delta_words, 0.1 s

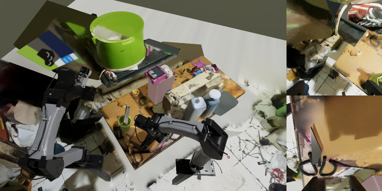R 79 906 339, 15 96 23, -74 -5 67, 47. L -284 684 498, 17 72 67, 94 8 -33, 92. Camera 993, 0 83 56, 100 0 0

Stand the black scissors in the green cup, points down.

R right 32 down 14 near 9 tipnear 11 cw 7 tipleft 10 open 6 L right 0 tipaway 0
